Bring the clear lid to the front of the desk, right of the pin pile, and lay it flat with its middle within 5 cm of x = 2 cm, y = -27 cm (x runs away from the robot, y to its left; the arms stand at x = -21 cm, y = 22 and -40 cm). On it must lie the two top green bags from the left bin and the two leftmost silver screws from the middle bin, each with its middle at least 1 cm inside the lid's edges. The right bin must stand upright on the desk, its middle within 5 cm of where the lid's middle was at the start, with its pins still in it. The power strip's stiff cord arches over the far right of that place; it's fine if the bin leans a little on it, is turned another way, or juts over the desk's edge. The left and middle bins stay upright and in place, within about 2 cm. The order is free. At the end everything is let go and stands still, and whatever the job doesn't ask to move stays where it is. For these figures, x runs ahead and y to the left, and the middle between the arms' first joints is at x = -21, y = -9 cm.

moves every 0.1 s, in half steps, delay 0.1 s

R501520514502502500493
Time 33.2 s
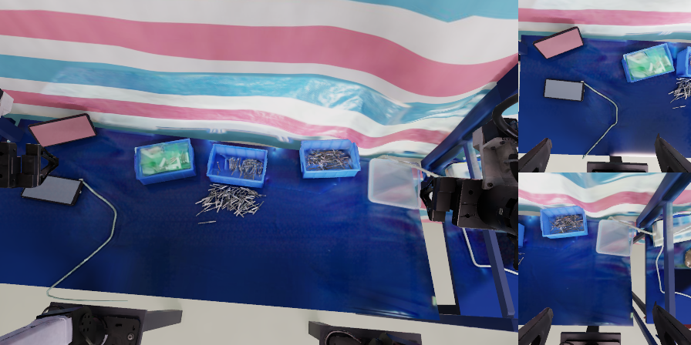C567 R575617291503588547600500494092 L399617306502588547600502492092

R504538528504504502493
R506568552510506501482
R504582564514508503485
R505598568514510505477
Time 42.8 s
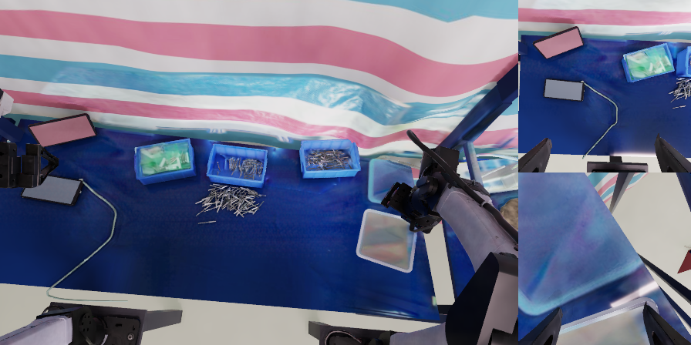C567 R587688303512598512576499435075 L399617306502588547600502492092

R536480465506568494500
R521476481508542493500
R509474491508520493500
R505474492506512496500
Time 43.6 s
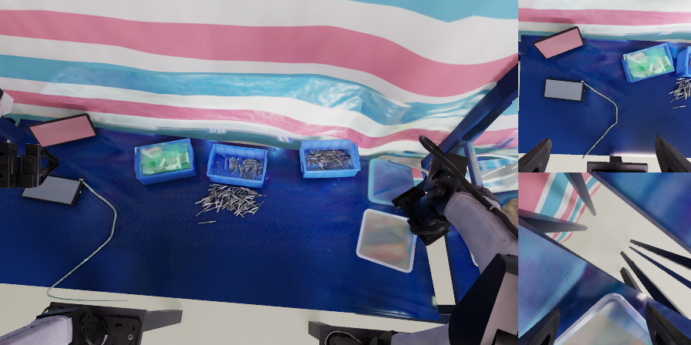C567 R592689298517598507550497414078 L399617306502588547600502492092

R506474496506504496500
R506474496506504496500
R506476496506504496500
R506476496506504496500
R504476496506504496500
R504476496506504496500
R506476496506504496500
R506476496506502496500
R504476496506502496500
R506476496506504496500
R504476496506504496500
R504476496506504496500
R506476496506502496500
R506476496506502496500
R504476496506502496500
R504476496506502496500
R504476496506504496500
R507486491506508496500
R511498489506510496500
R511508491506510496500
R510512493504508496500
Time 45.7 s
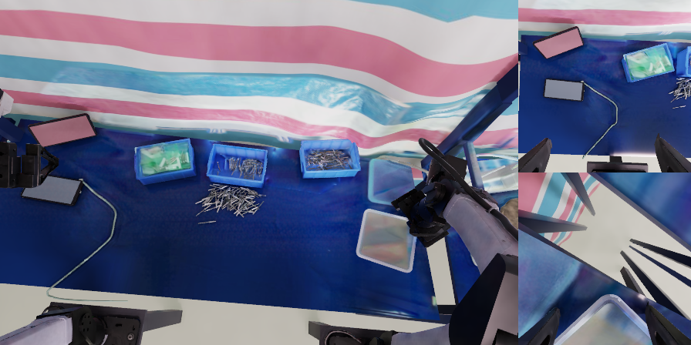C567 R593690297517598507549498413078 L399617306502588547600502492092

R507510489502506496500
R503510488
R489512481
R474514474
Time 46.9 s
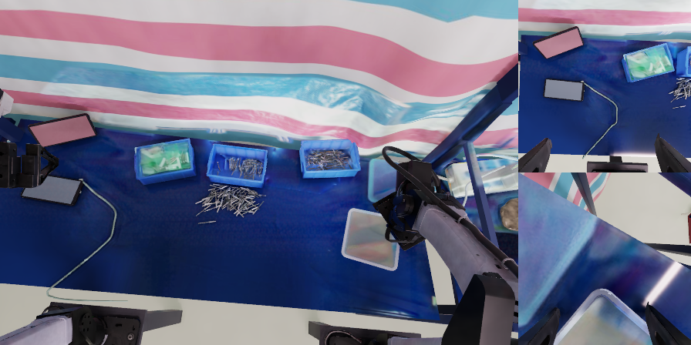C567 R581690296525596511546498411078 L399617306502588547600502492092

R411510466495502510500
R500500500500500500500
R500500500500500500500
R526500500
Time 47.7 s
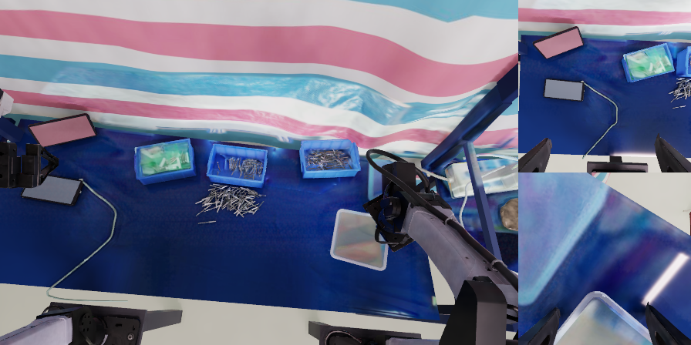C567 R576690296525596511546498411078 L399617306502588547600502492092

R504500498
R494502496494494506500
R482506495491490513500
R471506492491492511500
R463506492495494510500
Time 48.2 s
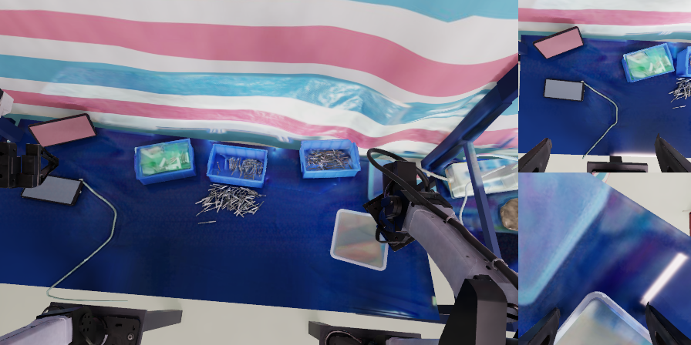C567 R576690296525596510547498412078 L399617306502588547600502492092

R453506489495496508500
R441506484495496508500
R433506481495496508500
R432506477497496508500
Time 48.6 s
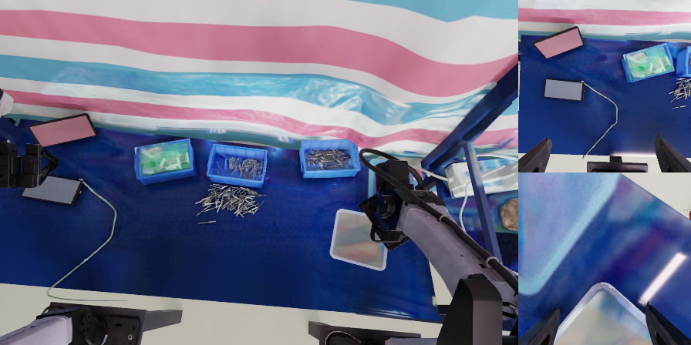C567 R573690296525596510548497412078 L399617306502588547600502492092

R430506473497498508500
R432506469495500508500
R432506467495500508500
R433506464495500508500
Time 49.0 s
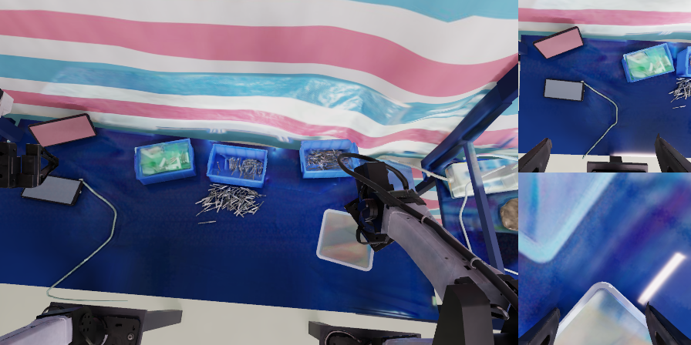C567 R564690295524596511549498413078 L399617306502588547600502492092

R433506464495500508500
R433506464495500508500
R433506464495500508500
R435506464494502506500
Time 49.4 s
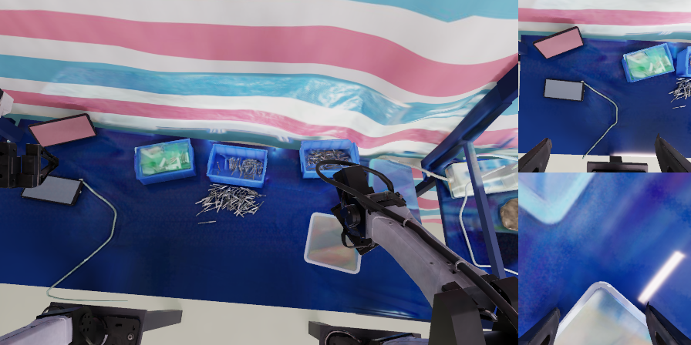C567 R556690293524596512549498413078 L399617306502588547600502492092

R437506464494502506500
R440506466492502507500
R456506471492502507500
R468506478493502509500
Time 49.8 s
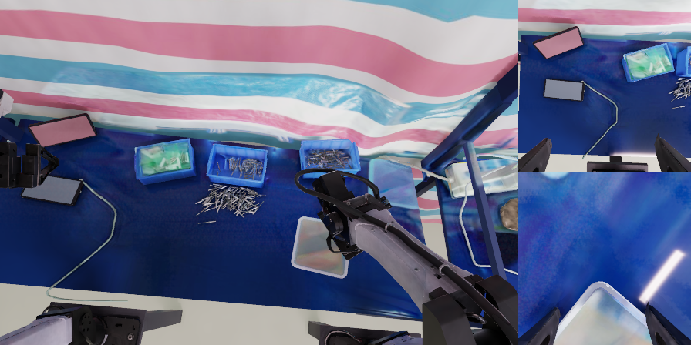C567 R549690291525596512549498413078 L399617306502588547600502492092

R477506482493500509500
R479506481493498509500
R479506481493498509500
R479506481493498509500
R479504481493498509500
R479506481493498509500
R487486487501502510500
R495466492509506513500
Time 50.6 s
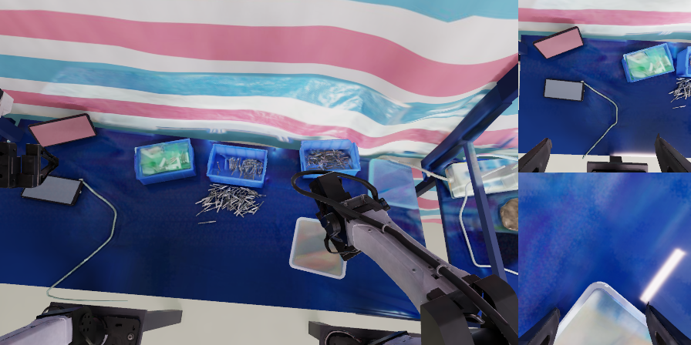C567 R548690291525596512548498412078 L399617306502588547600502492092

R504440500515508515500
R515416507519508515500
R514406523517496509500 L513518511498496500500
R503402540512482503500 L525538520498494500500
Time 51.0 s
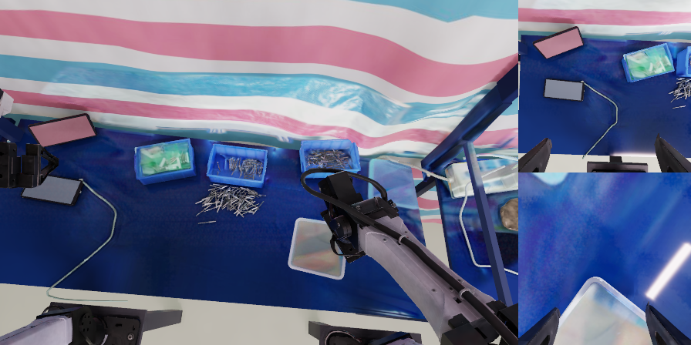C567 R549684289520597514545504411078 L399617306502588547600502492092

R482406563510454499500 L547574537494486498491
R471412572508436495500 L557598544490478499491
R465426575503422492500 L561610548488472499489
R461436571501416488500 L560618552484468499493
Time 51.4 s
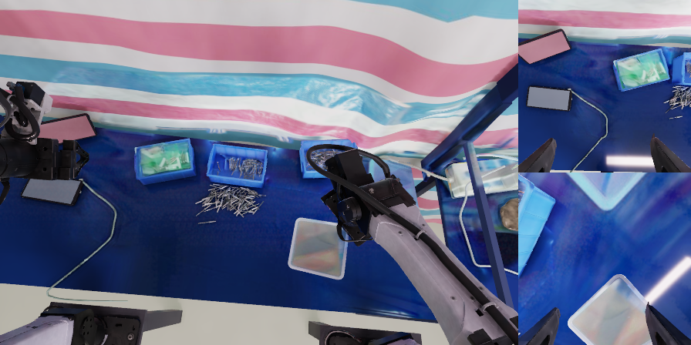C567 R547672299517596521561506421078 L409628314502588547600501493082

R457442569501412488500 L558622552484466499495
R455446571501412488500 L560622554486466501500
R444458584503410490477 L556620550488466501500
R432468597507410491477 L549618549488466503500
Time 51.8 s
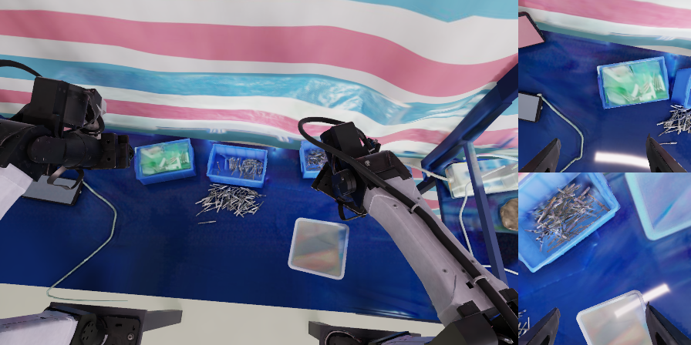C567 R542666311514596525587501451073 L421647324499591541600499505075

R423486607510410493467 L531604538490472503488
R418496614512410497477 L516590531494478502488
R432510589510430497486 L501574522496486504495
R448518562508450499500 L497568518496492504500
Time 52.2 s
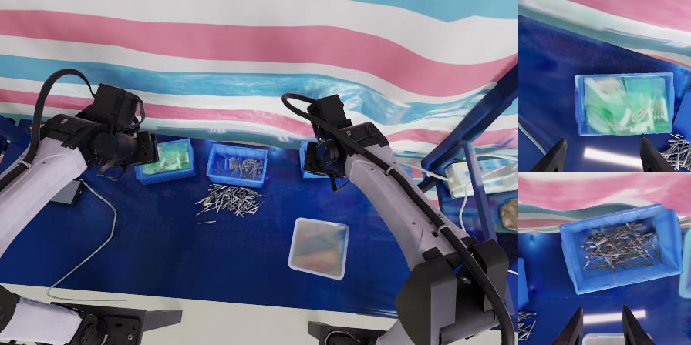C567 R533668328505595531599498489033 L428663332495593537599498516064

R466502530506470502500 L495550508496496504500
R473484518506480504500 L494534498496498504500
R477468514508488505500 L492518497496498504500
R477466514510492505500 L494514496
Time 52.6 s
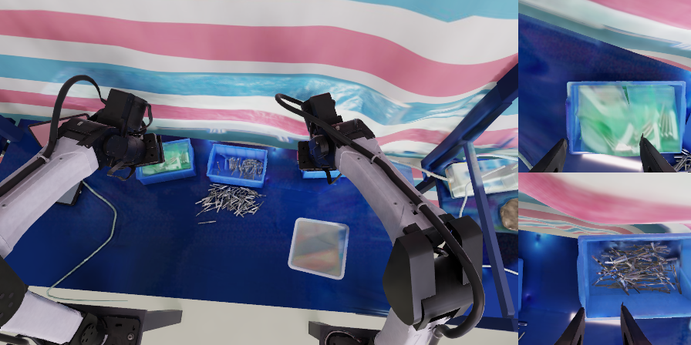C567 R531674333502595530600497503031 L428669334495593537598499518064

R479468513508494505500 L494512498
R481468511508494505500 L494512498
R481468511508494505500 L494512498
R481470509508494503500 L494512498
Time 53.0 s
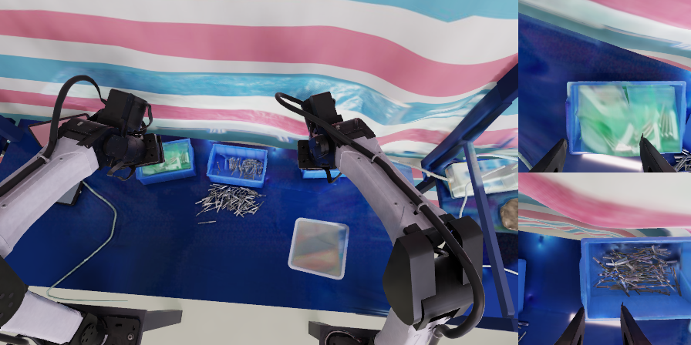C567 R530673333501595531600497504031 L428669334495593537598499518064

R481470509508494503500 L494512498
R481470509508494503500 L494510498
R481470509508494503500 L496508498
R481470509508494503500 L496504498
R485474509506496504500 L498504498
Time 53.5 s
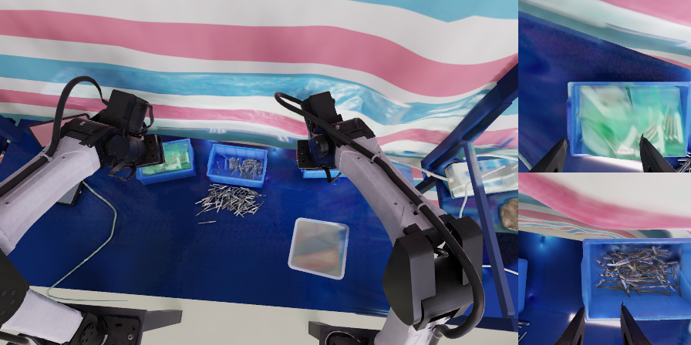C567 R530673333501595532600497505031 L428670334493593536598500518064

R490478507504498504500 L498504498
R494484502 L498504498
R496490498 L500504498
R498490498 L500504496
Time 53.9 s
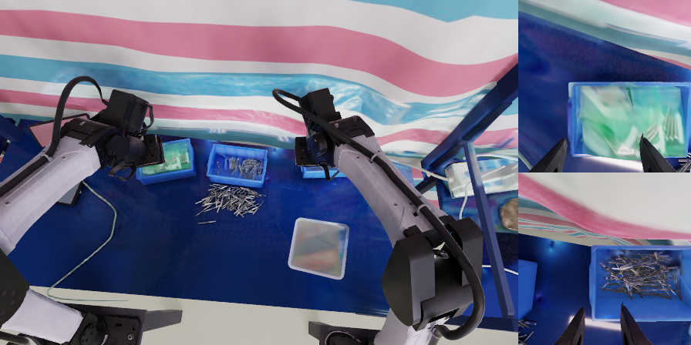C567 R528671335499594534600498506031 L428670334493593536598500518064

R498490498 L500504496
R498492498 L498504498
R498492498 L498504498
R498492498 L500504498
R498492498 L500504498
R498492498 L500504498
R498492498 L498504498
R498492498 L498504498
R500492496 L500502498
R500494496 L500504496
R500494498 L500502498
R500494498 L500502498
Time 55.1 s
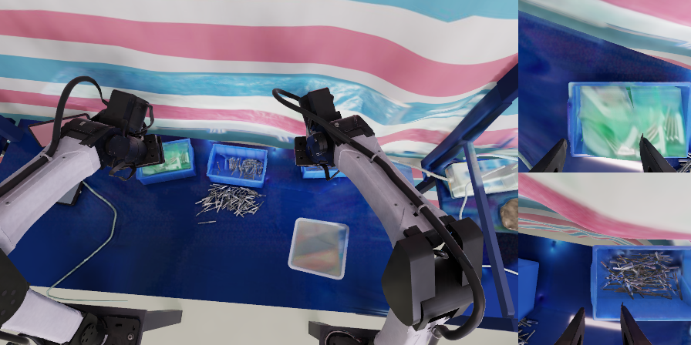C567 R528671335499594534600499506031 L428670334493593536598500518064

R494512506 L498518504500498502500
R491530513 L497532510
R487544517 L495542510500498504500
R489562515 L494542506
R495566508 L496534504
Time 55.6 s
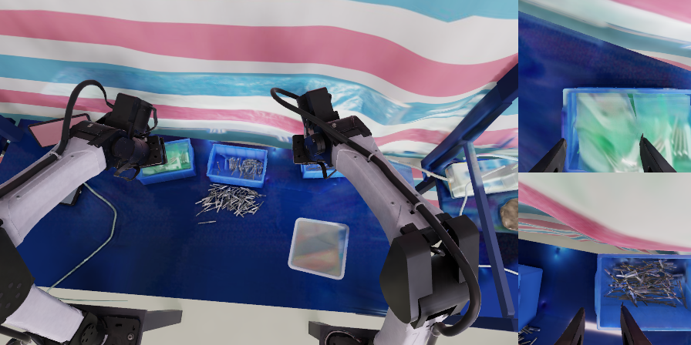C567 R526672337498593536600500507031 L427675335492593536598501519064

R498562504 L498530504
R502550496494502498500 L500530502
R503542492494502498500 L500532500
R505536488494502498500 L498526496
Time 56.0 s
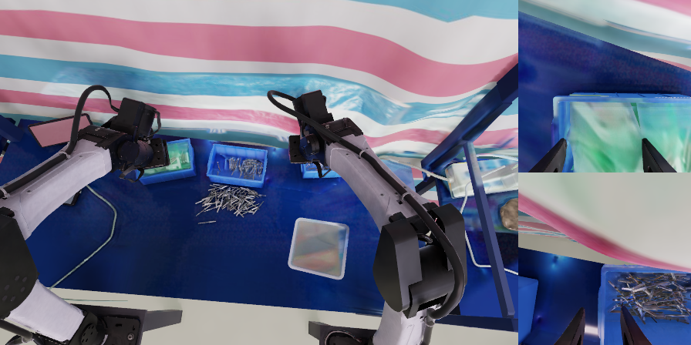C567 R525676340498593537600500507031 L428679337491592537598501519064

R505538484492502499500 L498518494
R505538484492502497500 L498512496
R505536484492502497500 L498510496
R505536484492502497500 L498510496
R505536484492502497500 L498508496
R507536485492502497500 L500508496
R507536485492502497500 L500508496
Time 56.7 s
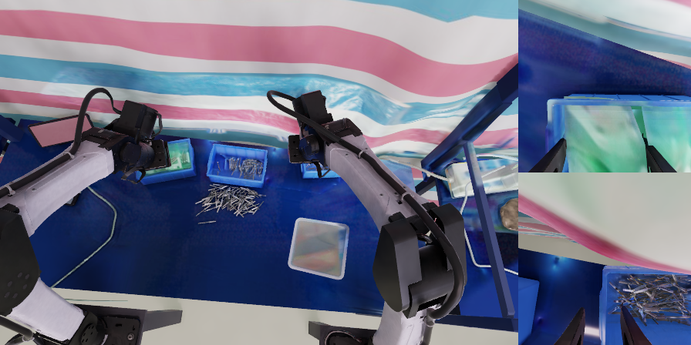C567 R525677340497593537600500507031 L428681337491593537598502519064

R507532487494502498500 L500508496
R505528488494502498500 L498508496
R505526490494502498500 L498508496
R505522490494502498500 L498508496
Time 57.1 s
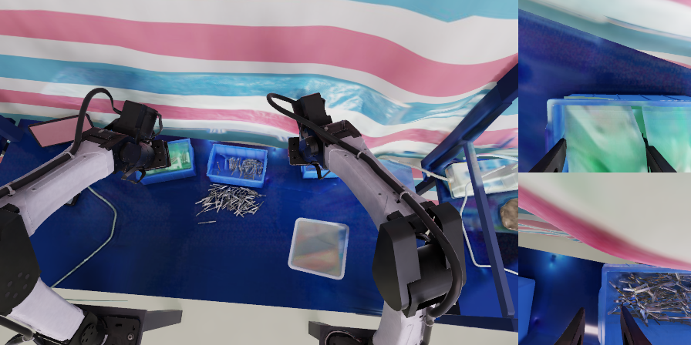C567 R525678339498593536600500507031 L428681337491593537598502519064

R505522492494502498500 L500508496
R505522492494502498500 L500508496
R505522492494502498500 L498506496
R505522492 L498506496
R505522492 L498506496
R505518492 L498506496
R503512492 L498506496
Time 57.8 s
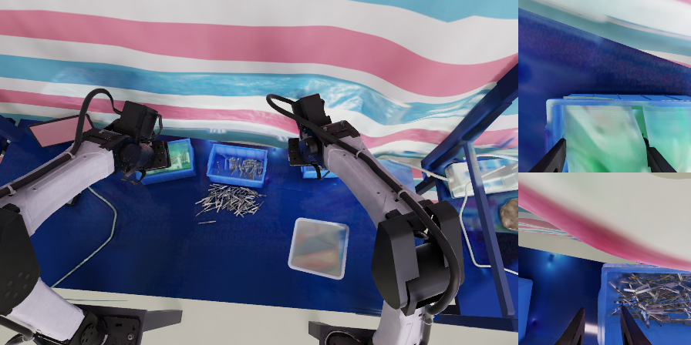C567 R525680339498594535600499507031 L427681337491593537598502519064

R504508494 L500504496
R504508494 L500504496
R504508494 L500504496
R504506494 L498504496
R504506496 L498504498
R504506496 L498504498
R504506496500502500470 L500504496498500502460
R504506496500502500470 L500504498498500502460
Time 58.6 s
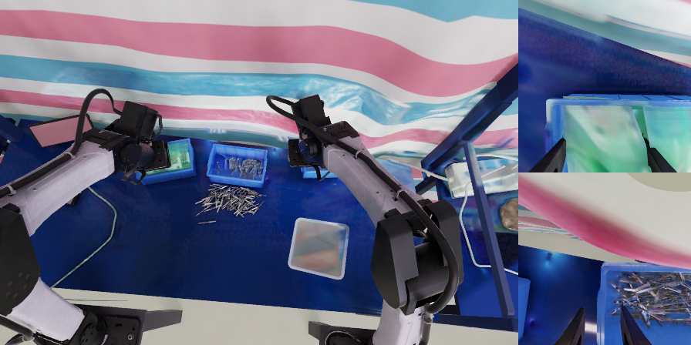C567 R525680339498594535600499507020 L427681336491593537598502519063

R502504496498502500491 L498504498498498502460
R504504496 L496504498498498502460
R504504498 L496504498498498502460
R502504496 L496504498
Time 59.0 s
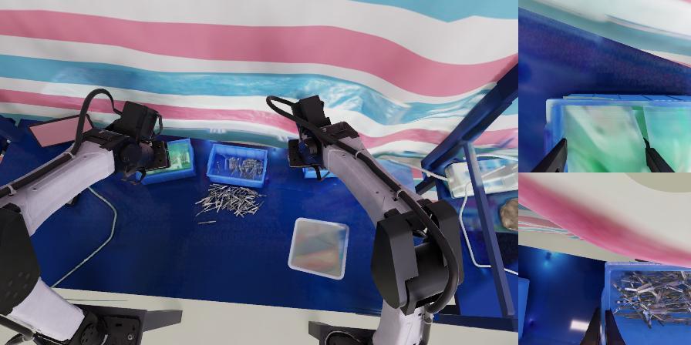C567 R525681339498594535600499507003 L427681336491593537598502520062

R502486498504502502498 L498484500504498500490
R502466500508502501498 L498466502510498497490
R502448500510502503498 L498444504514500497490
R502428502514502505498 L498424506518500495490
R522414495514504505498 L505394510518500495490
R543402489514506503498 L511372511516500495490
R571420477510508501498 L546378505516520495490
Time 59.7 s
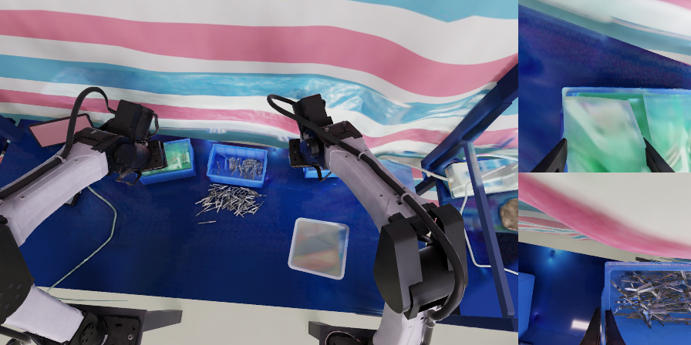C567 R526677337497594535600500506003 L426676334490593536598503520062

R600442473508510499498 L582388496520540493490
R616464464504510498498 L616418468514562495490
R614472462504508498498 L633440453510574495490
R606468463506504498498 L640452442506578494490
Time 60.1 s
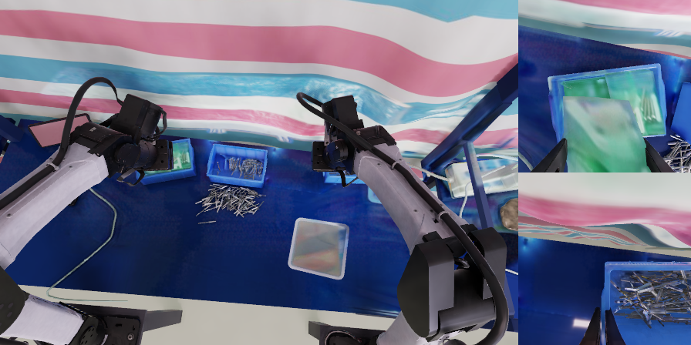C567 R540673331500594534600501499003 L437667330496592539600503502062

R604466465506504498498 L640460432502580494490
R596470471508504497498 L637466427500582496490
R590478472508504497498 L639466426500582494490
R565490480508500497498 L639468428501582492490
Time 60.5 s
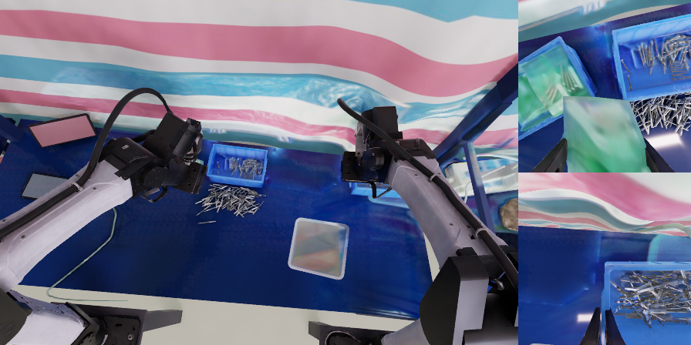C567 R556674324502595530600500493003 L458666318509593535593505463062

R543494491510498497498 L644468434501582492490
R526498498512496497498 L648478434499582492490
R518500501512496497498 L650486430499580492490
R516504503510498497498 L651490426499576490490
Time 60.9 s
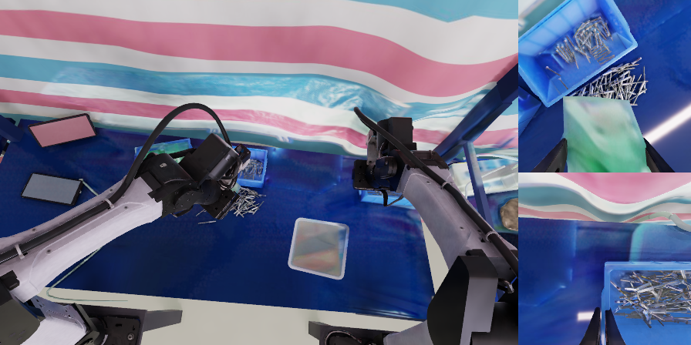C567 R562679322502595530600500493003 L479667307521594526570504429062

R514504505510498497498 L653492421499574488490
R514512501508498499498 L655494421499574488490
R514522497 L653498421499574488490
R513520491 L653500419497572488490
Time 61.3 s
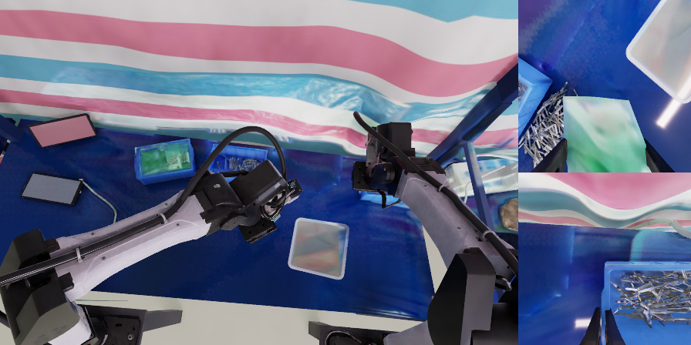C567 R562680323503594535600500494003 L501672294528595515540503408062

R513520491 L651500418497572488490
R513520491 L651498416497572486490
R513520491 L649498416497572484490
R513520491 L623498429497564484490
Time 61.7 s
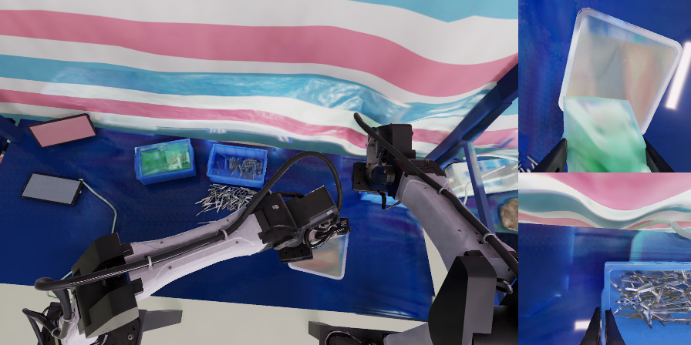C567 R562680323503593536600500494003 L523678282530595503506501400062

R513520491 L598500443495554484490
R513520491 L564500464495536486490
R513520491 L546500475497522486490
R513520491 L533502482497514486490
